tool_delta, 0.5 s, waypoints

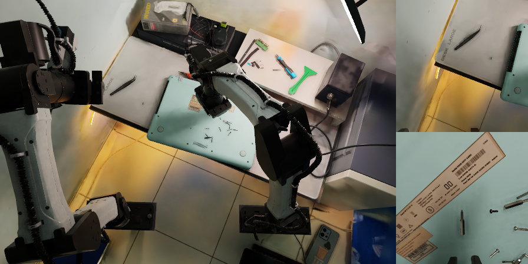R 52 818 335, 1 100 -1, 53 -1 -85, 11. L -257 578 291, 1 89 46, 100 0 -3, 94. Camera 892, 1 95 30, 100 -1 0

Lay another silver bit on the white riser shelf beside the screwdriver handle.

R498498542501500500499 L500500500
